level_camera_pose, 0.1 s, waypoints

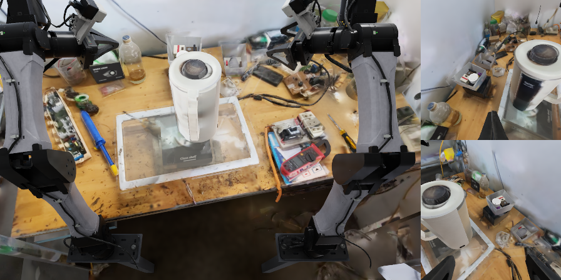R 179 495 560, -74 46 48, 51 -8 86, 82. L -236 500 550, 75 43 50, 51 11 -85, 0. Camera 903, 1 87 49, 100 -1 0
R545624390426546548551492586082 L441625387575543550551511415000

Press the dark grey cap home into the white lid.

R545623390423543547548490587082 L441625388575543551552510415000
